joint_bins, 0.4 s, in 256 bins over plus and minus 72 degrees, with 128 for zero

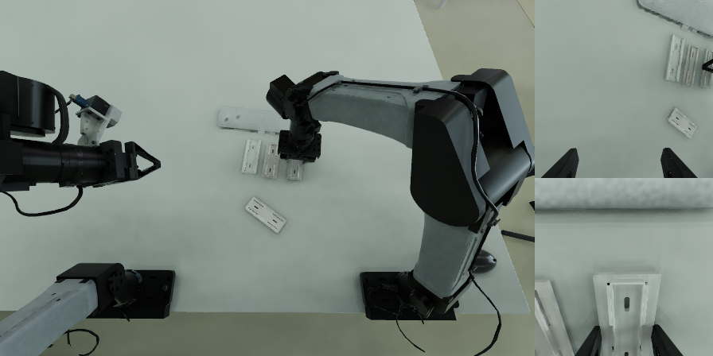R joints 35 125 89 -56 0 43, 323 -78 16, -2 -1 -100, -13 -99 2, 42. L joints 0 61 51 -59 20 -8, 230 252 167, 35 -34 -87, 1 -93 37, 65. Camera 53 -2 564, 36 1 -93, 1 -100 0

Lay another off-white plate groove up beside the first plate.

128 128 129 127 128 128 137 128 128 128 128 128 128 178
